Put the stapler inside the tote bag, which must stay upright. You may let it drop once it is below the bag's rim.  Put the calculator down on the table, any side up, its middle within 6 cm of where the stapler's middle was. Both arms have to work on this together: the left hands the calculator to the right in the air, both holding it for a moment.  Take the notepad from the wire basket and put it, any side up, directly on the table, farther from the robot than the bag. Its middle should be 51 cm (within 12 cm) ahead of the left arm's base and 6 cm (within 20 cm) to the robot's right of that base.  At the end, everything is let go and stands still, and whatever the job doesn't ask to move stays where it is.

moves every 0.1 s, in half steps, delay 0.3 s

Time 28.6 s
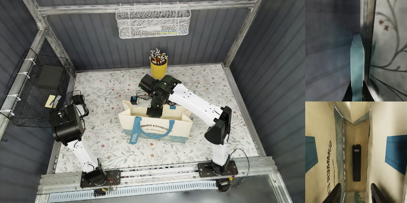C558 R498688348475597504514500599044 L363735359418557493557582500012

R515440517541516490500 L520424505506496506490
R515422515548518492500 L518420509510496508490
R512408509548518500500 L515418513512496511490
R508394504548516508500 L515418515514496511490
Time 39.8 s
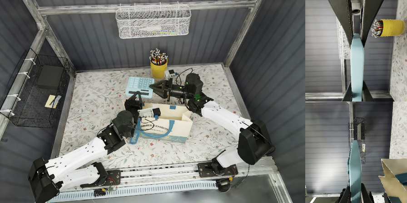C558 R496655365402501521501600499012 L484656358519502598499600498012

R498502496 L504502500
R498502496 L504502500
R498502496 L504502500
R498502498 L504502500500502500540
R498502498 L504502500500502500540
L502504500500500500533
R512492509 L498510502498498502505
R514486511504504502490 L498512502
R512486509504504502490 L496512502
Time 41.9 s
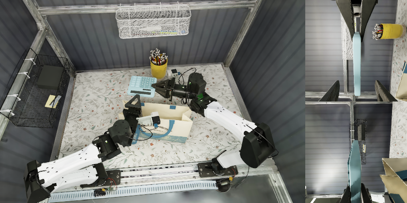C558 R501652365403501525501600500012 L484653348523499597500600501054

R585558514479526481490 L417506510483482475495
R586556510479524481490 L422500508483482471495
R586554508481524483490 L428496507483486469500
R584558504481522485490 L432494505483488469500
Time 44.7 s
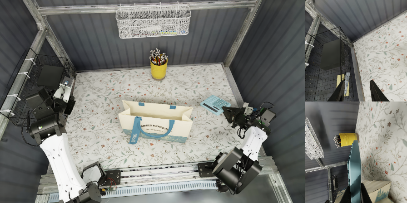C558 R591694357450533580517594472012 L405649354483550585586550488038

R505582446494512506490 L456508494486498467500
R500576448496512506490 L460510494485500469500
R492560460496508506490 L478512493489502475500
R481540473496502510490 L484510491491504478495
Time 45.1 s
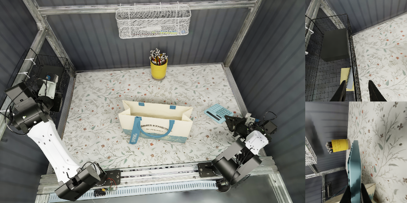C558 R598706350459537584518593468012 L393649354485558580593535492035

R473522485495498514490 L488508489493504480495
R472516489495496518490 L482504491495504482500
R472516489495498520490 L486508493495504484500
R470514489495498522490 L494506496495504486500
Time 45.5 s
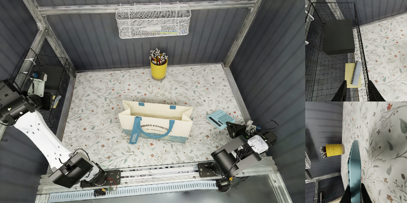C558 R601713346467539586522592467012 L385651354489564576597524494031

R470514489495500524490 L498504496497504488500
R474512491495500522490 L498502494496504490500
R480506495497500516490 L496502494498504490500
R490498500502500510490 L496502496498504490500
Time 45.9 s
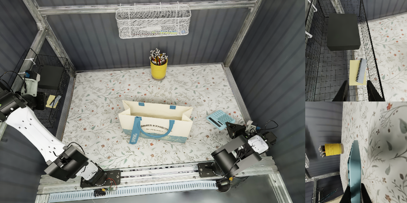C558 R600714345466540585521592466012 L380652354491568573598517496030

R494494500502500506490 L498502496498504490500
R496494502 L504502498498506492500
R498496502 L508500496500506494500
L512500497502506494500
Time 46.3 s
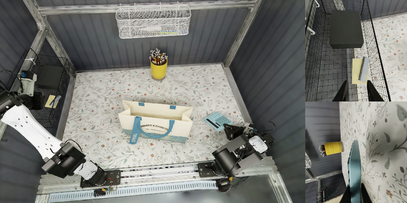C558 R597716344464540584516592464012 L378652353492569572599515497030

L512498497502506494500
L512498497502506496500
L512498499502506496500
L510498498502504496500
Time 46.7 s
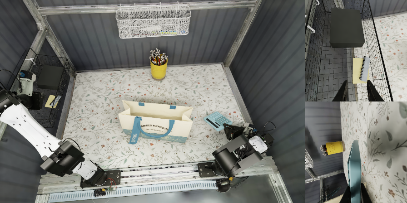C558 R597715344463538585514592464012 L377653353493570571599513496030

L506498498
L504498498
hold
hold
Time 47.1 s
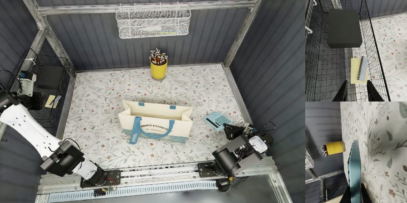C558 R597715344463538585514592464012 L378653353496570572599512495030

hold
hold
R510522500494502492490 L513520513490508492486
R520544503489502485490 L529542523479516479486
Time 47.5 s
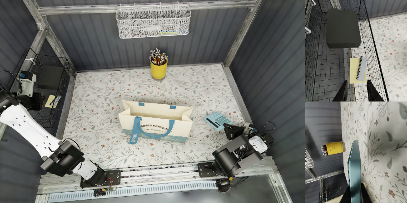C558 R597715344463538585514592465012 L379653353497569572599511494030

R516552503487502485490 L530556539475520475482
R512552503485500487490 L528564543473522475490
R510540500488500489490 L521550531479516481500
R506534498490500494490 L515538517484510489496
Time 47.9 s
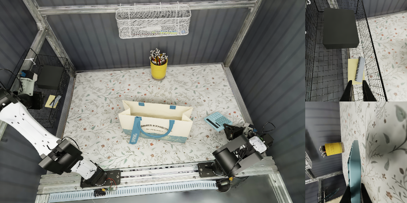C558 R598718344465540585516592464012 L380654355502572569599507490013

R500530496492500498490 L512534509488508493500
R494528496492498502490 L510534506488506495500
R494522496492498502490 L506534506488506495500
R498516498494498500490 L506540504488504493500
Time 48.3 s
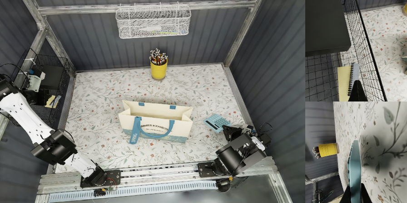C558 R598722345465543583518590461012 L382661360514577562598496482000

R500512498494500498490 L504540500486502493500
R500512498494500498490 L506540498486502493500
R500510498494500498490 L506538500488502493500
R500510498494498498490 L506544500486504493500
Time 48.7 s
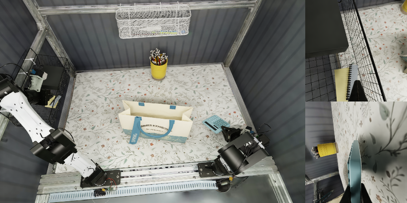C558 R597724344464543583517590460012 L383663361516578560598495480000

R502508498 L504540500488504495500
R502506498496500498535 L502532500490502498500
R502504498498500498535 L502526500490502498500
R502504498498500498527 L502522502492502498500
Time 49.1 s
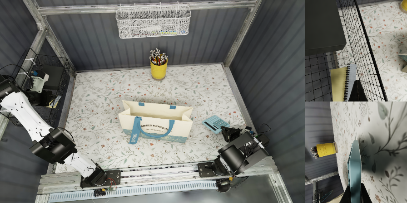C558 R597725344464544582517590459012 L384666361519579558598492480000

L502522502492502500500
L502520502492502500500
L502518500492500500500
R500500500500500498529 L500514498
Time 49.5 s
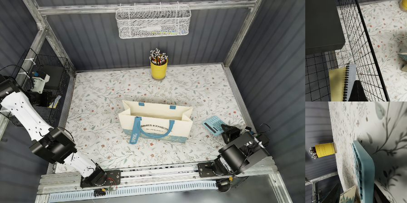C558 R597726344465545582517589458045 L384667361520580557597491479000

R500498500500500500529 L498510498
R500498500500500500515 L498504498
hold
hold
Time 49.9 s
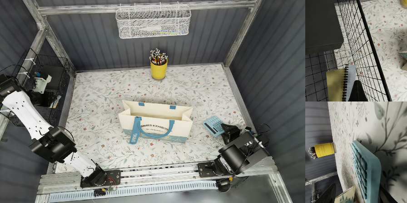C558 R597726344465546582517589458066 L384669361520581555597490479000

hold
R500498500500500500519
R500498500500500500519
R500498502502500500511
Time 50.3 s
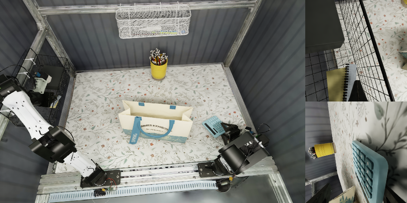C558 R597726344465546582517589458074 L384670361520582554597490479000

hold
hold
hold
hold
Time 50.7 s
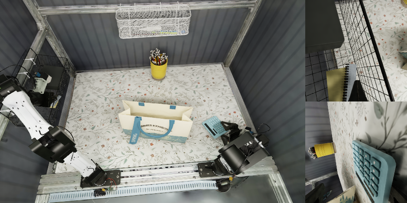C558 R597726344464546581517589457092 L384670361520582554597490479000

hold
hold
hold
hold
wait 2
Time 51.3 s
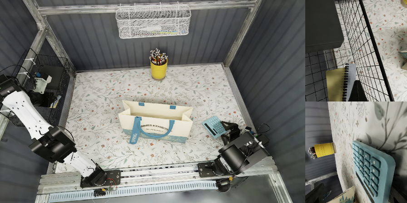C558 R598726344465546582518589458092 L384670361520582554597490479000

R493498488500496500500 L500512498496500500500
R487498475500492500500 L500524496490498500500
R491496470500492500500 L498530496488498499500
R499494470500492500500 L498530498488500501500
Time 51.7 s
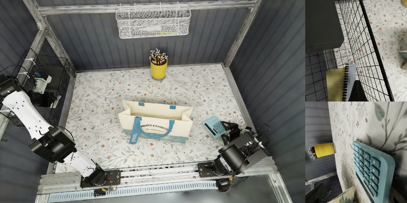C558 R598726344465546582518589458092 L384670361520582554597490479000

R501490472502494500500 L500528502490500502500
R501488472502494500500 L502528502490502500500
R499482474506496504500 L500526502490502500500
R499474478508498508500 L496518502494500502500
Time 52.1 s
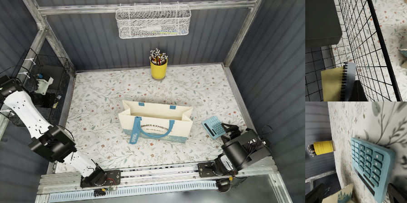C558 R598725340463546581520589459092 L384673360521584550597488480000

R497464484512498511500 L482518495485494513500
R492454490516500511500 L470520489475490523500
R492448494517500513500 L466518490473488531500
R492448496517500513500 L462512492474488535500
